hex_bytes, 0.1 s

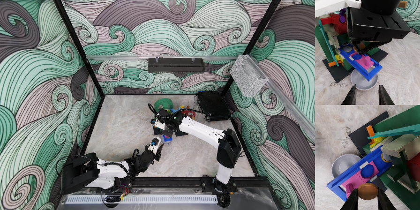R 63 752 424, -8 92 38, 35 -33 88, 29. L 18 762 330, 55 25 79, 82 -1 -57, 33. Camera 887, 0 76 64, 100 0 0

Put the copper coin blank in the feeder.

804806815800800800FFF7FC800801800800800A3C
